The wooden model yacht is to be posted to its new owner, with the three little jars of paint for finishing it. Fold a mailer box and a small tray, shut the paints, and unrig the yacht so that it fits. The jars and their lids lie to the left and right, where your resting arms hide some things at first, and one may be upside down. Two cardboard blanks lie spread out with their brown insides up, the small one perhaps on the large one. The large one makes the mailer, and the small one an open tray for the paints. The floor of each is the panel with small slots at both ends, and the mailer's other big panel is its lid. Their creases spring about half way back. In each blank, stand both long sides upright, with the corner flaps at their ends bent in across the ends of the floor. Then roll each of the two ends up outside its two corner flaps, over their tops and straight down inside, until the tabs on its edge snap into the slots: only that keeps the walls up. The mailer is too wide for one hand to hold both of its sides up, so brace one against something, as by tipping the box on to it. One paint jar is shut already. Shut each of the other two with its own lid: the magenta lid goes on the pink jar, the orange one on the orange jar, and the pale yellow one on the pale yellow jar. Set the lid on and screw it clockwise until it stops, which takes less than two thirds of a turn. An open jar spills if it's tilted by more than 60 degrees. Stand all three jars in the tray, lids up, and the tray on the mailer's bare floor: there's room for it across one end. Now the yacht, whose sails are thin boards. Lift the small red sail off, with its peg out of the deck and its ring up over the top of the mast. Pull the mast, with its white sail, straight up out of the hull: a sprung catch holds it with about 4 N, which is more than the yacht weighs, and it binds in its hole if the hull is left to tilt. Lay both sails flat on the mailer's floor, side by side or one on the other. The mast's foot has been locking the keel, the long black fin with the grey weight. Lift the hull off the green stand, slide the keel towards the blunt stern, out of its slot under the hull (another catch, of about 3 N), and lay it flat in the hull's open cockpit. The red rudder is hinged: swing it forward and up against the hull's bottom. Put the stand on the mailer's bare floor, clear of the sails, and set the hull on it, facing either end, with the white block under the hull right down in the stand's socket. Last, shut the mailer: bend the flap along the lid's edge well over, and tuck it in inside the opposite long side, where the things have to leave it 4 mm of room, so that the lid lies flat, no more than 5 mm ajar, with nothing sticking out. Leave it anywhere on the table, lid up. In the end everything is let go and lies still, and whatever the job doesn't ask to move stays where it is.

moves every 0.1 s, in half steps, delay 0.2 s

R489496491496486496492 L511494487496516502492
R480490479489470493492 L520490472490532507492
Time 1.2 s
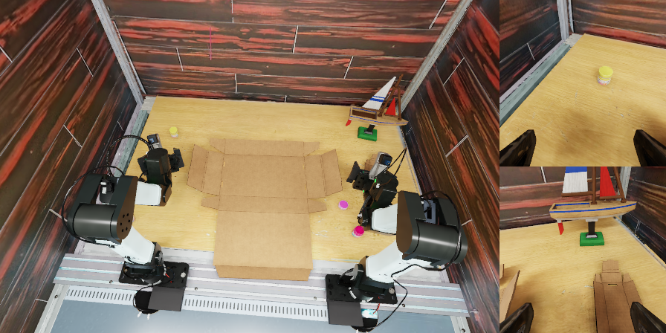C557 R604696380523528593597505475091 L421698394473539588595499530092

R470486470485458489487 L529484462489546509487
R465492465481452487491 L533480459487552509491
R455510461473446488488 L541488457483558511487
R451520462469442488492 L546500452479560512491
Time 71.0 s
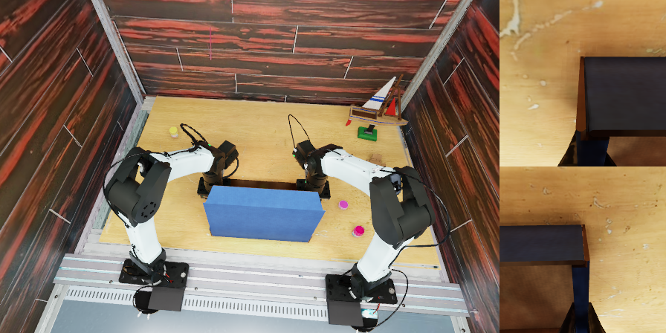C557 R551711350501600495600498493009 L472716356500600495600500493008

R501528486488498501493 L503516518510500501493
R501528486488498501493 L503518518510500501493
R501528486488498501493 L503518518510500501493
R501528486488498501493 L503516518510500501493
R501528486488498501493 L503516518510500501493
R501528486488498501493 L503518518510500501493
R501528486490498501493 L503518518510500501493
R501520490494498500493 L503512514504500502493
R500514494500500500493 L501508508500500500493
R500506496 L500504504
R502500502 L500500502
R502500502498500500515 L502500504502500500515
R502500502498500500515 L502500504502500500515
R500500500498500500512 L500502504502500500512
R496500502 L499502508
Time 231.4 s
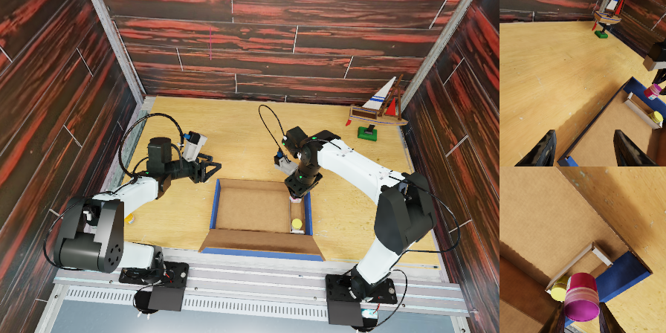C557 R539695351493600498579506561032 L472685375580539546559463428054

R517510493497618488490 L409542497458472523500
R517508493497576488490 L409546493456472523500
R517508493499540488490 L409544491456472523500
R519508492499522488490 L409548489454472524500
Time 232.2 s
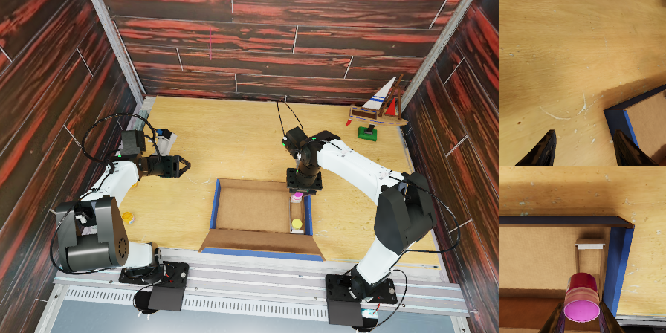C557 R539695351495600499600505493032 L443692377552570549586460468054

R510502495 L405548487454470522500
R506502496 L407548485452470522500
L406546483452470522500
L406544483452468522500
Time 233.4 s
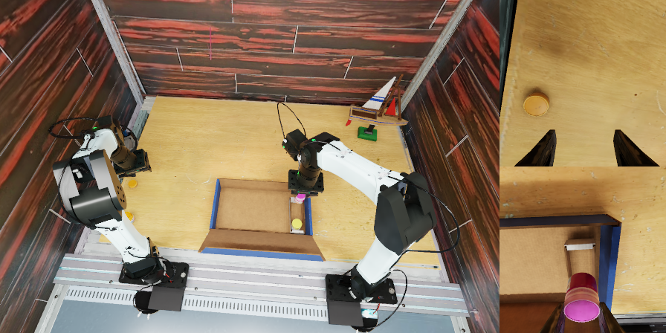C557 R542697350499600499600500490032 L405704377510598518596486524054

L470524480474486504500
L469522484476486504500
L471524482478488504500
L477522482478490504500
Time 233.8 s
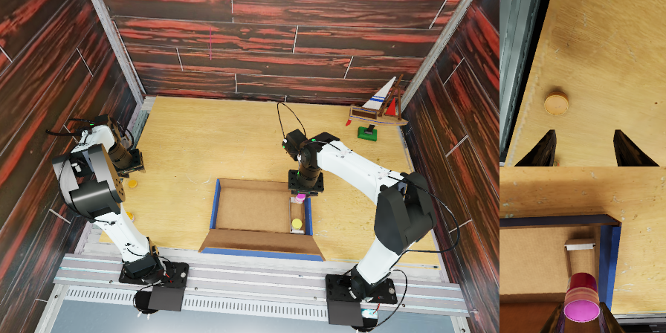C557 R542697350499600499600500491032 L400706377505599511594492532054

L479522482478490502500
L479522484480490502500
L479522482480490502500
L485520481482492501500
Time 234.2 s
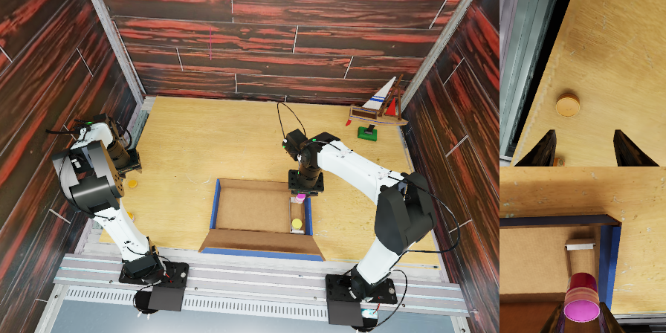C557 R542697350499600499600501491032 L397707377502600507593496536054

L489518485484494499500
L495516484486496499500
L495516484488496497500
L497516484488496497500
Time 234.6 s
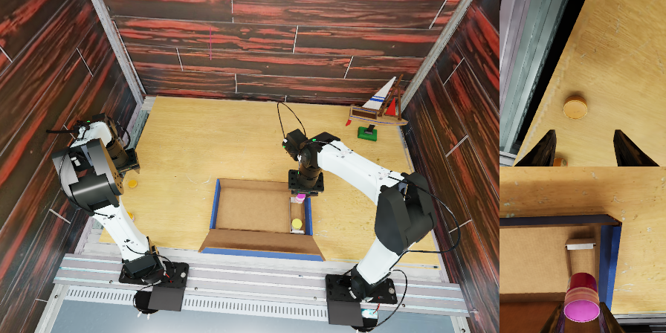C557 R542697350499600499600501491032 L395707377500600504592498539054

L497516484488496497500
L499514486488498497500
L499510490492500499500
L500502496
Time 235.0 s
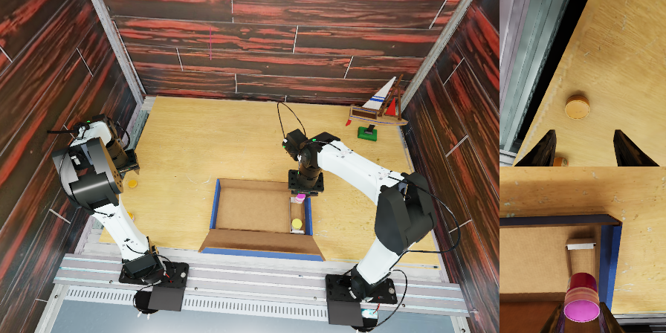C557 R542697350499600499600501491032 L394709376501600501592499540054

hold
hold
hold
hold
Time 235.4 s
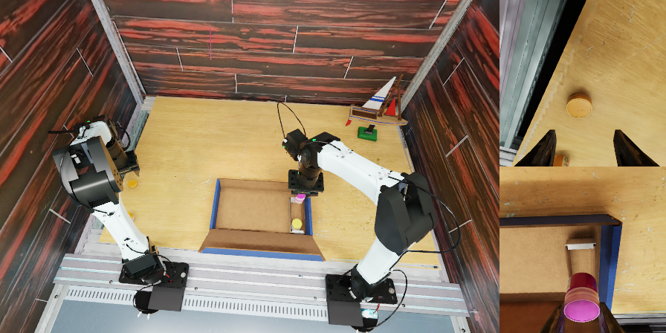C557 R542697350499600499600501491032 L394709375501600498592500540054

hold
R498522500500498498490 L496526498
R496542498500496498490 L492548495
R496540500 L491560493
R492526507 L495560492
R489522515 L498548500
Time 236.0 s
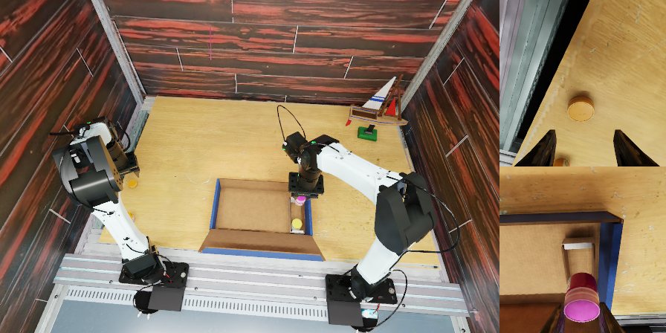C557 R542699348500600497600500491032 L393712374501600498591500541054

R491530513 L498540504
R495538508 L500528502
R494544506 L502520500
R495546508 L502512498
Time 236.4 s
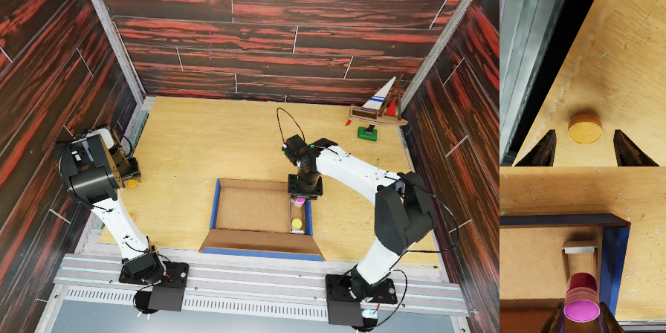C557 R542702349499600499600501492032 L393719374502600497591500541054

R493544509 L504510496
R493538509 L504512494
R493532513 L504512494500502500465
R495530516 L504508494500502500465
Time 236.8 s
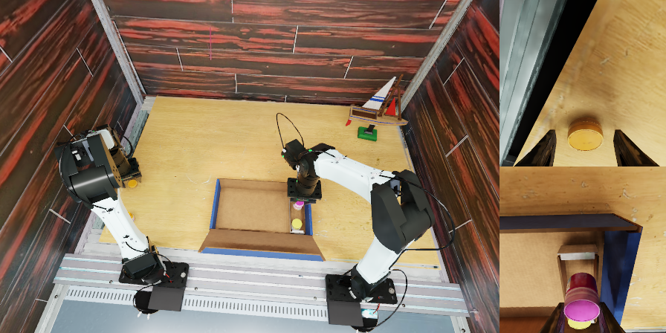C557 R542707349499600498600501492032 L393720374501600498591500541054

R495528516 L502504498500502500481
R497528516 L502504498500502500488
R499528516 L502502498500502500488
R499524514 L502504498500500500488
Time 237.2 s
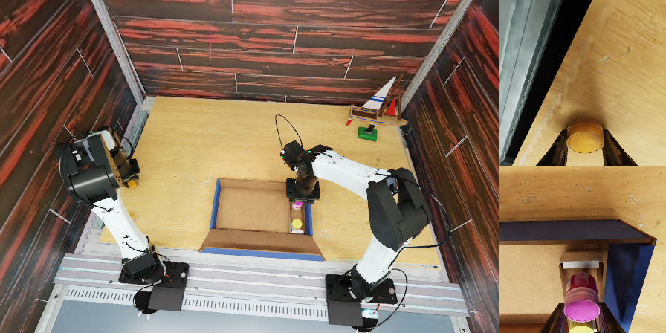C557 R541709350499600499600501492032 L393720374501600498591499541032

R499520512
R501516510
R501516510
R501516510
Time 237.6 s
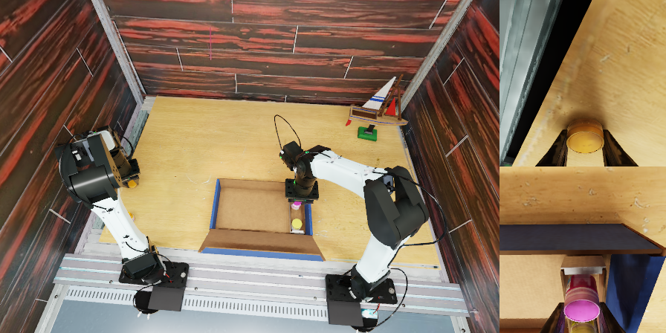C557 R541710350499600499600501493032 L393720374501600498591499541032

R503516508
R503512508
R501504508
R500500506
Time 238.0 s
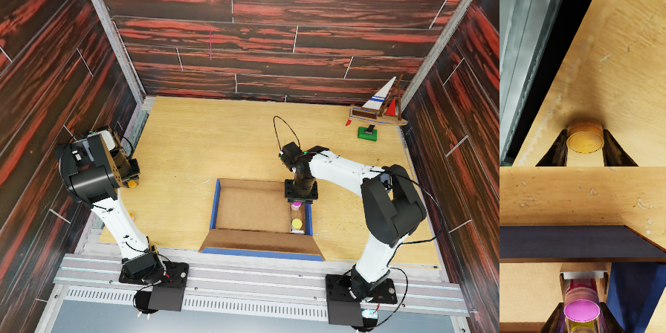C557 R541712351499600498600501493032 L393720374501600498591499541032

R500498504
R500498504
R500498504
R500498504
R500498504
hold
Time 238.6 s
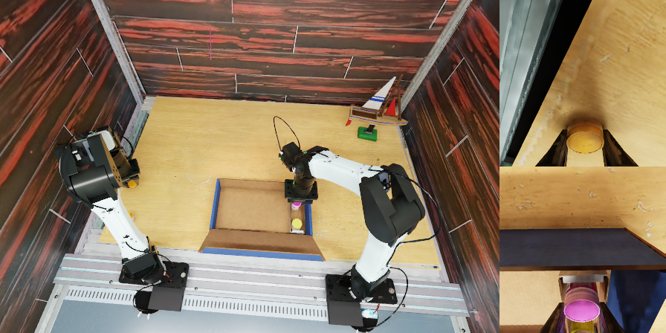C557 R541712351500600498600500493032 L393720374501600498591499541032

hold
hold
hold
hold
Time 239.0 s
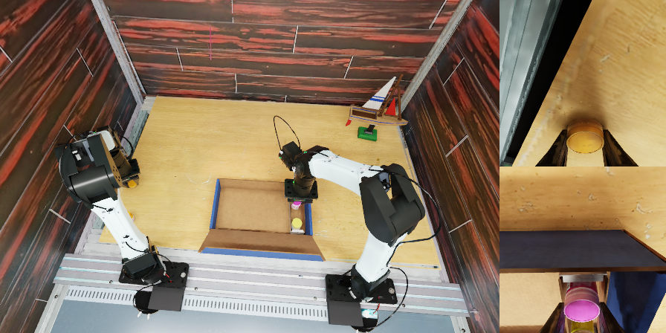C557 R541712352500600499600500493032 L393720374501600498591499541032

R500506500
R500512498
R500512498 L504480480500496500490
R500510498 L509456463500490500490
R502508496 L509448457500488500490
R504508494 L512442443500482500490
R504508494 L513446433502476502490
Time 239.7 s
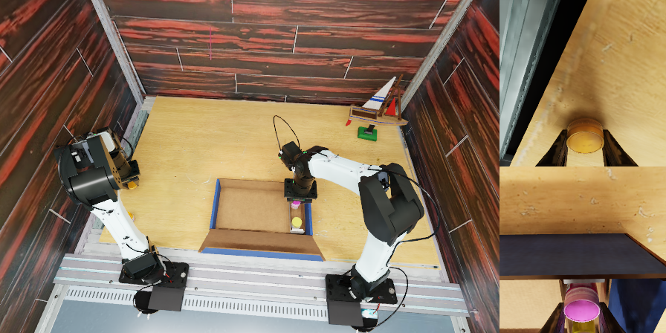C557 R541713352499600499600501493032 L394719371501600498591499541032

R504506494 L518456420500474500490
R503506492498500498514 L518458416500470500490
R503506492498500498509 L516460419500470500490
R503506492498500498505 L516462423500470500490
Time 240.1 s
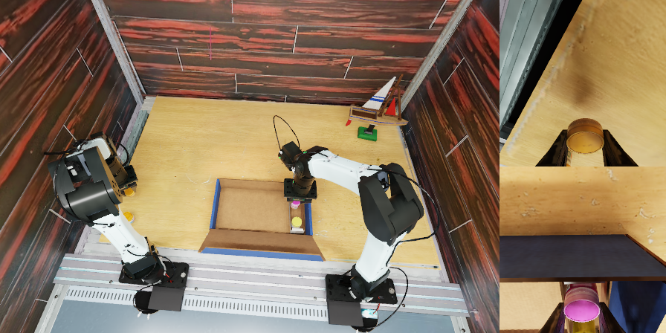C557 R541713352499600500600501493033 L396713360501600498587500549032

R502502496 L518460420500470500490
L520462418500470500490
L520464418500470500490
R500478498 L514472445500478500490
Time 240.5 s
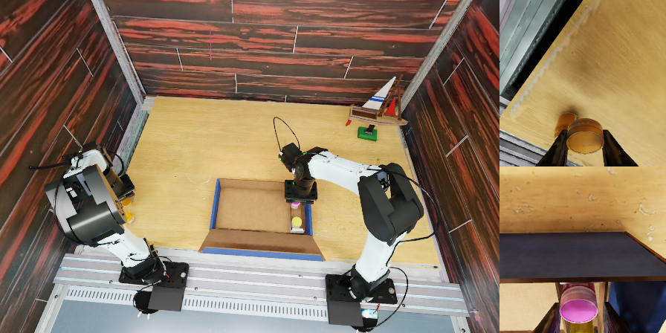C557 R541714352500600499600500493040 L398709348501600499580500561032

R500456498 L510482471500486500490
R498428498 L507490489498492498490
R496400502 L506492494
R498386500 L502490496
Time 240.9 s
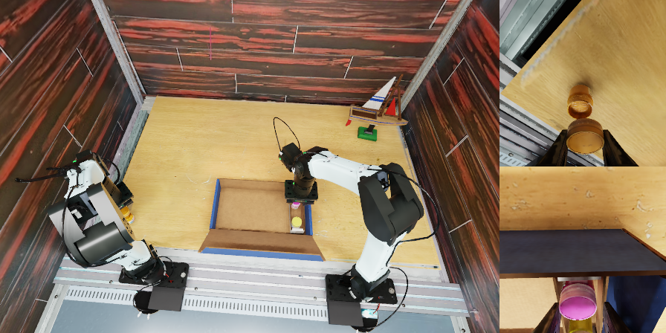C557 R542712351501600497600499493040 L400705340501600499574500567032

R502410494 L502492496
R497424490506492506500 L502492498
R493432492513486511500 L500492500
R482438503525478518500 L500492502
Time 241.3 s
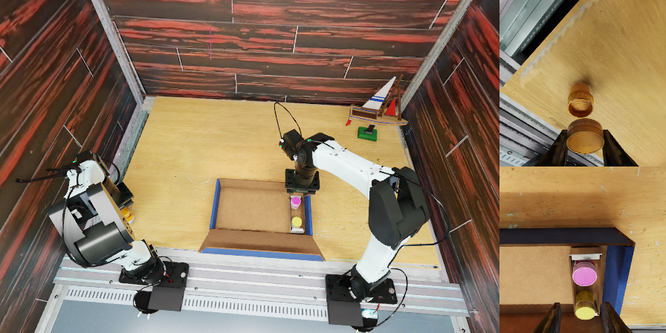C557 R540700353499600500600501493040 L400706339502600498573500568032

R471444512534472523500 L498492504
R465460515538468527500 L498494504
R457470519538466529500 L496496504
R450470526541464533500 L496496506
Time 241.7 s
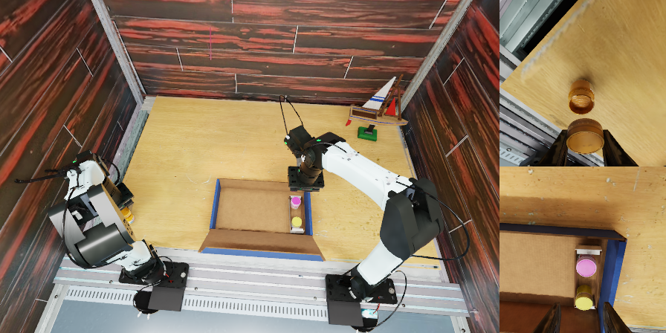C557 R540693353493599510600507502040 L400705339502600498572500569032

R444462532543462535500 L496496504
R442458533545462537504 L498498504
R442456535547462536500
R442454535547462536500
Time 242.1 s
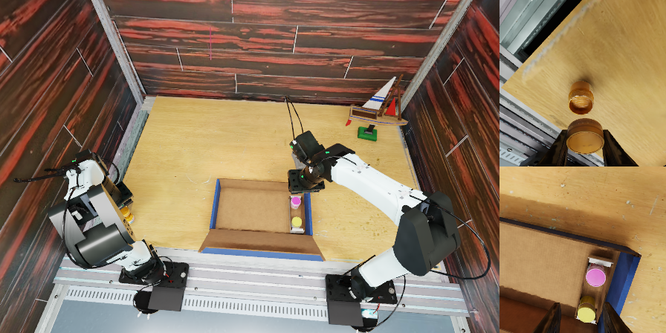C557 R537693355481595523597515518040 L400704339501600499572500570032

R443450537547462538500
R443446537549462538500
R445444536549464540500
R445440536551462540500
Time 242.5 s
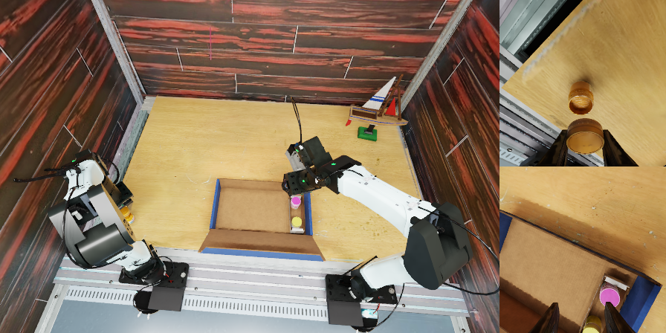C557 R532692357464587533590523537043 L400704339501600499572500570032

R445436536551462540500
R443432537553462540500
R442430533555460540500
R442426531555460542505
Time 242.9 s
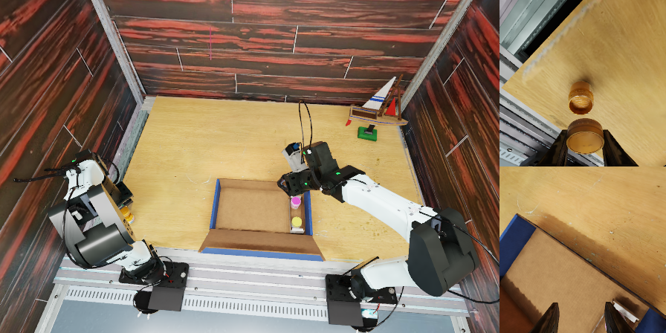C557 R527691360448575540580527553043 L400704339501600499572500570032

R444426530555460542505
R444426528555460540500
R446432526555458538500
R450434522553458538500
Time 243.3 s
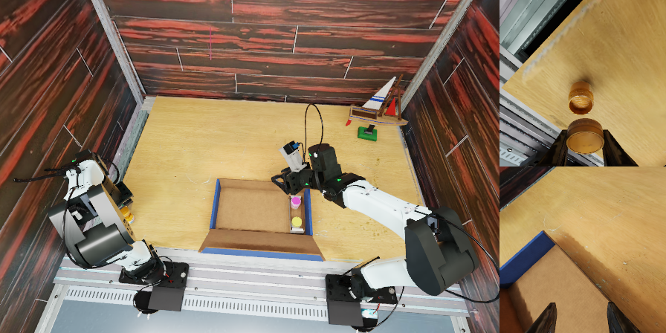C557 R522687364431558544567527570047 L400704339501600499572500570032

R451432520555458538500
R453430516555458540500
R453430512557458538500
R457428509557460538500
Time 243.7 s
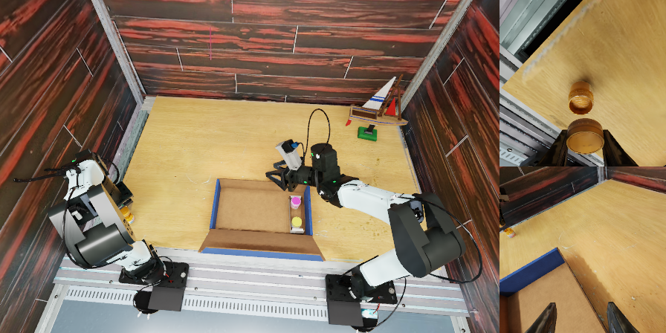C557 R516685368418540541551522583047 L400704339501600499572500570032

R458428507557460538500
R460426505559460538505
R462422507559460538505
R466416507557462538500
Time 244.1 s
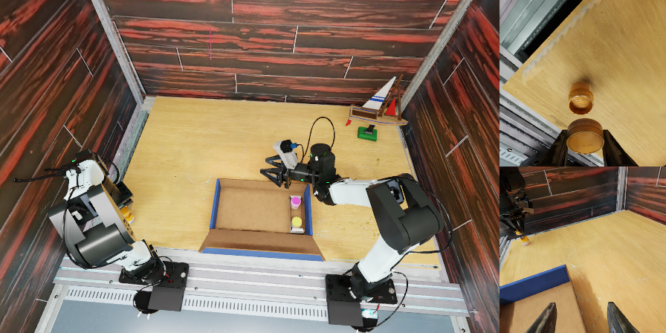C557 R511684371408520532535512593049 L400704339501600499572500570032

R472416504553464534500
R478426498546468531500
R487438491536476521500
R489448489530480520500
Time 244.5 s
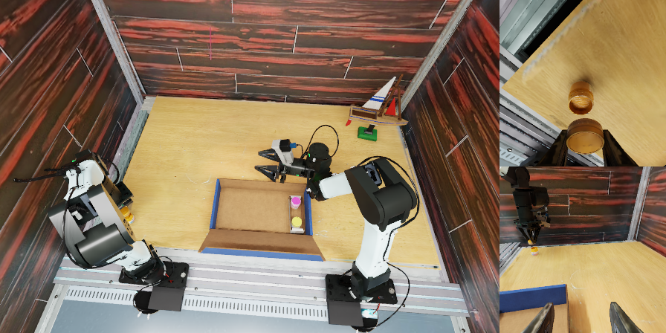C557 R505680375402501520520497598052 L400704339501600499572500570032

R489454491527480518500
R486460497529478518500
R488466497527480516500
R491468493521484512500
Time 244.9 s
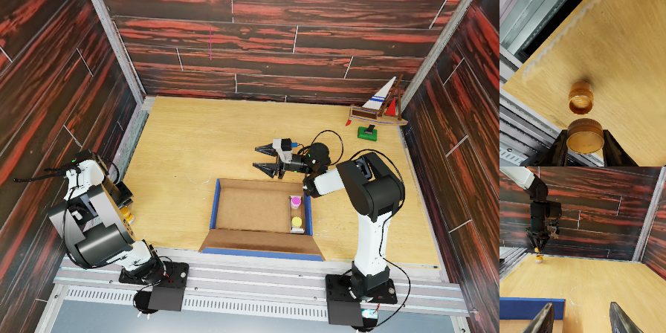C557 R503675375401491511512487598052 L400704339501600499572500570032

R497470488515488509500
R499476490511492507500
R499484492506492506500
R500486494504494506500
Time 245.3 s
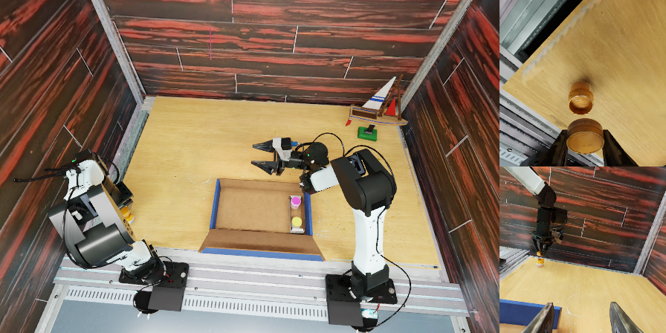C557 R502673375401487505508480598052 L400704339501600499572500570032

R500486494504494506500
R500490496504496506500
R500494496
hold
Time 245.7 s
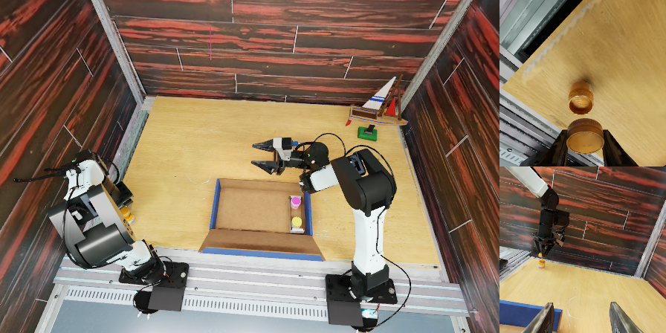C557 R502672375401486503506478597052 L400704339501600499572500570032

hold
hold
hold
R500502500500500500500 L496512500
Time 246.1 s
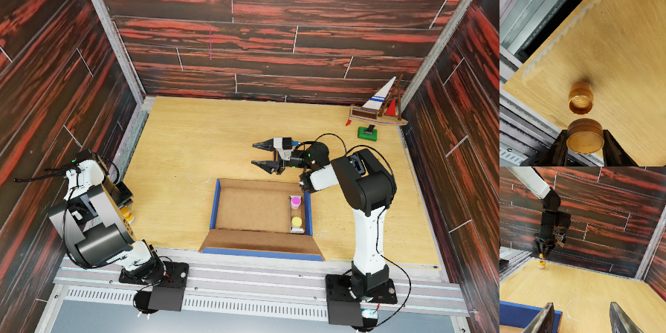C557 R502671374401485502506477597052 L400704339501600499572500570032

L492524503
L490534503
L490540501
L494532494
L497522492
L499518492
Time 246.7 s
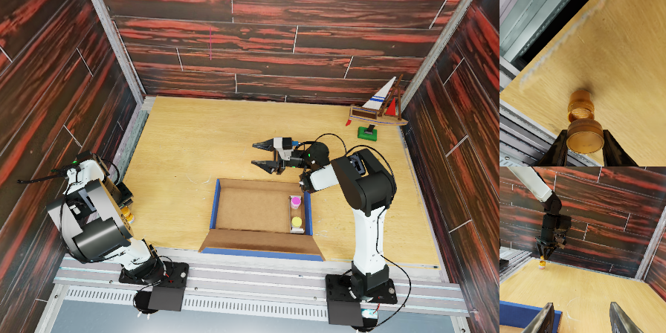C557 R502671374401485502506477597052 L399708341501600499572500570032

L501522490
L503526490
L503528488
L503528490
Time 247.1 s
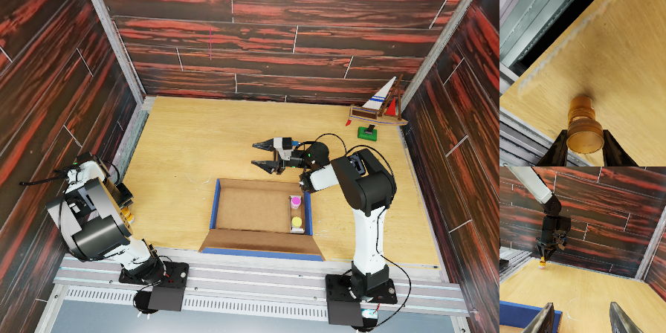C557 R502671374401485502506477597052 L398709341501600500572500569032

L503526490
L503522490
L503518490
L503518492500500498515
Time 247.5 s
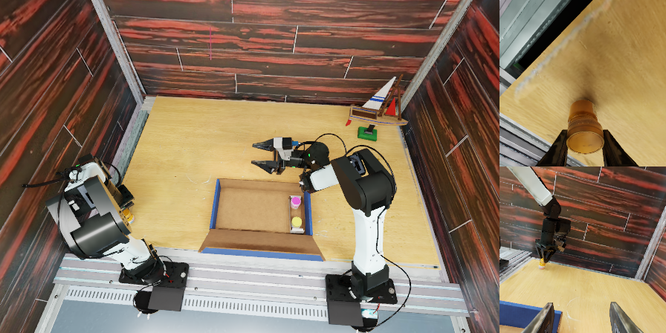C557 R502671374401485502506477597052 L398712341501600499572500569032

L504516494500500498515
L503514492498500498512
L505512490
L505510490
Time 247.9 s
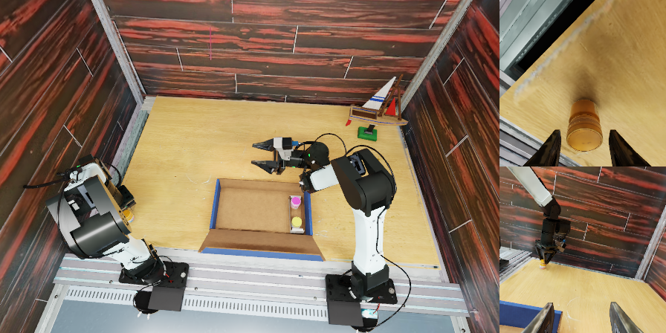C557 R502671374401485502506477597052 L398712341500600500572500569045

L504506494
L502502496
hold
L502508498
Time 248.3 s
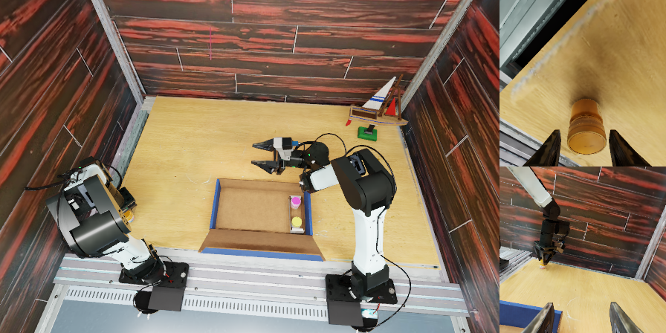C557 R502671374401485502506477597052 L398714340501600498572501569045

L502516500
L502524500
L500526502
L498516504
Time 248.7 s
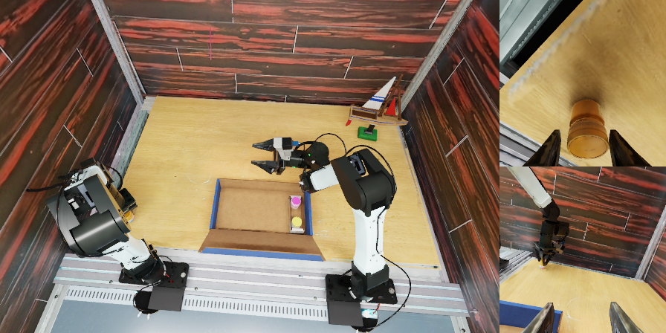C557 R502671374401485502506477597052 L398715339501600498572501569045

L496506506
L496500506
L498500504
L500500502502500502474
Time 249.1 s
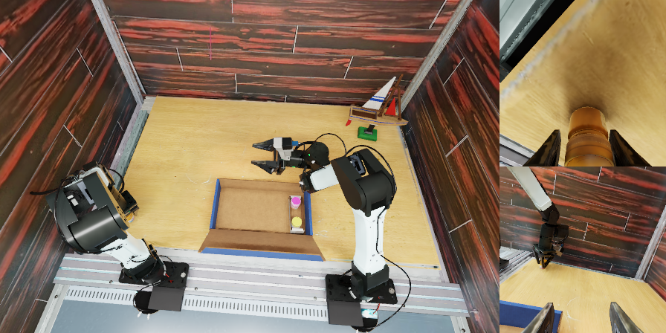C557 R502671374401485502506477597052 L398718339502600498572501569045

L500500502502500500474
L500500500500500500485
L500500500500500500488
L500500500500500500488
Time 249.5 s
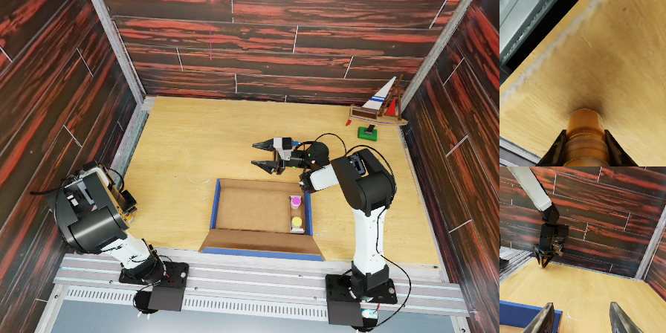C557 R502671374401485502506477597052 L398718339501600498572500569032

L500500500500500500488
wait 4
L510470503502504498490
L519442507504506496490
L523418514506510496490
L538410525510516493490
L556420528511522489490
L574430524509526483490
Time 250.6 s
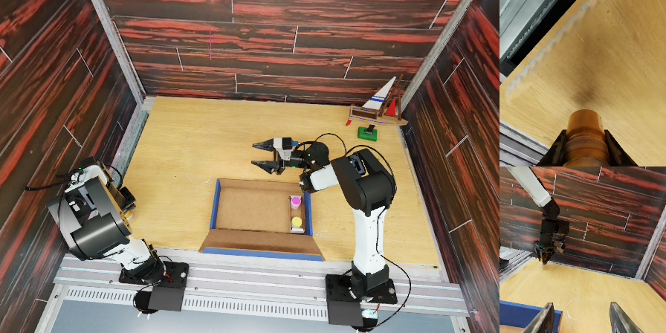C557 R502671374401485502506477597052 L400711341502600501573498568032

L557450514505518486490
L554446518507518485490
L558440522511520485490
L569428531515524485490
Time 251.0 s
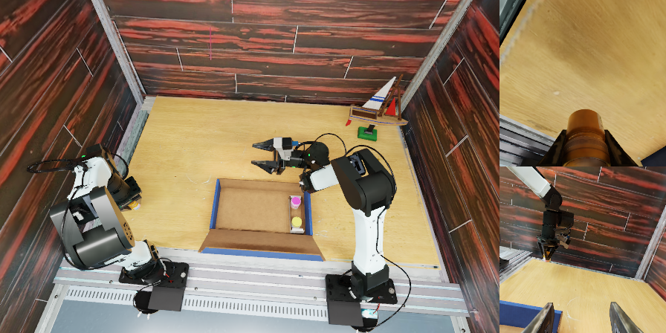C557 R502671374401485502506477597052 L408703345508600505580491559031

L552440526513518489490
L554442524511518487490
L560442521511520485490
L570432529513524483490
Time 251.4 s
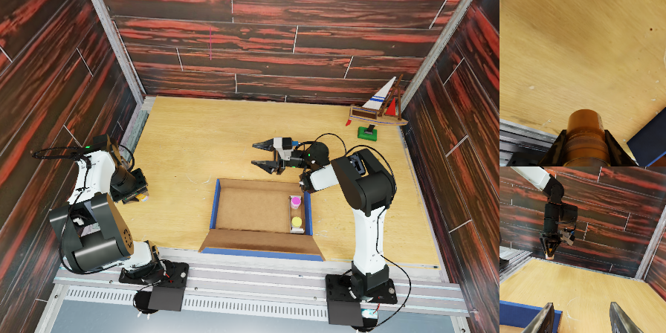C557 R502671374401485502506477597052 L416696349515599509585483550032

L554444524511518487490
L556444524511518485490
L564444523511520485490
L577438530515524483490
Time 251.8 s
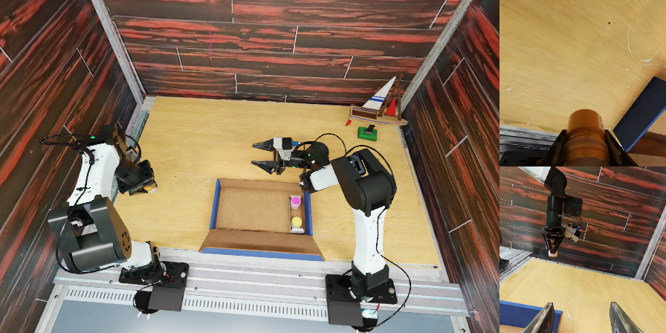C557 R502671374401485502506477597052 L424689353522597511589476540032

L558450526511516485490
L558456526509516485490
L564456527509516483490
L581448534513522481490
